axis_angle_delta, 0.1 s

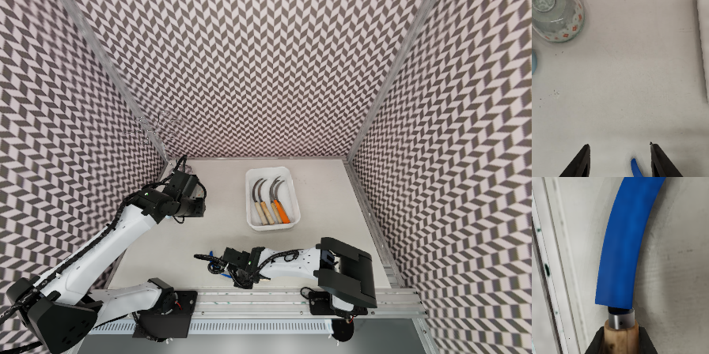R 86 48 32, 2 33 -95, 100 -10 -1, 22. L 286 213 203, 45 0 -89, -1 -100 -1, 46. Camera -42 -58 798, 63 1 -78, 0 -100 -1

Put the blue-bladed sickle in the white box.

right position: 0.3 0.1 8.0; rotation: 0.86 -0.41 -0.29 1.7; gripper: 0.0
left position: 0.0 0.0 0.0; gripper: 4.6
